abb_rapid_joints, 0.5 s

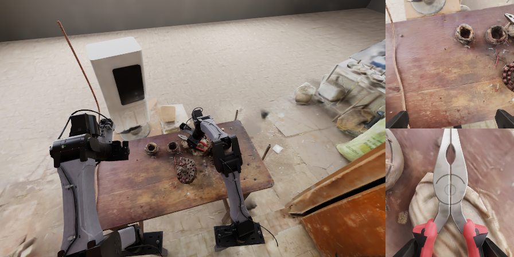R joints 14 137 115 -53 -13 -40, 497 -55 42, 18 28 -94, 82 -57 -1, 65. L joints 12 75 99 -84 7 10, 271 261 328, 49 0 -87, 1 -100 0, 92. Camera -84 -15 873, 64 -4 -77, -8 -100 -1
T_ROB_R: MoveAbsJ [14.3,136.5,114.6,-53.1,-12.6,-39.6], vmax, fine, tool0;
T_ROB_R: g_MoveTo 65.1;
T_ROB_L: MoveAbsJ [12.3,75.4,99.3,-84.4,6.7,10.1], vmax, fine, tool0;
T_ROB_L: g_MoveTo 92.0;

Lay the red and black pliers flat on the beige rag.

T_ROB_R: MoveAbsJ [14.3,136.5,114.5,-52.9,-12.5,-39.6], vmax, fine, tool0;
T_ROB_R: g_MoveTo 78.7;
